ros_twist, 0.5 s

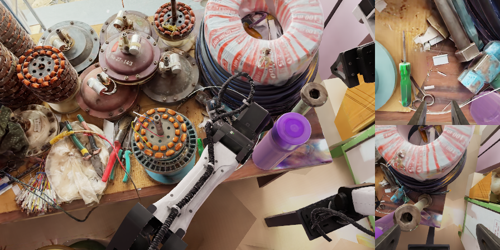R 275 -353 310, 45 -1 -89, 0 -100 1, 94. L 265 -82 73, 29 -12 -95, -5 -99 11, 31. Camera 88 86 870, 31 -12 -94, -36 -93 0

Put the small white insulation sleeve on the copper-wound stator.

right_twist: {linear: {x: 0.000, y: 0.000, z: 0.000}, angular: {x: 0.00, y: 0.00, z: 0.00}}
right_gripper: {position: 0.094}
left_twist: {linear: {x: -0.001, y: 0.001, z: -0.004}, angular: {x: 0.00, y: 0.01, z: 0.01}}
left_gripper: {position: 0.032}
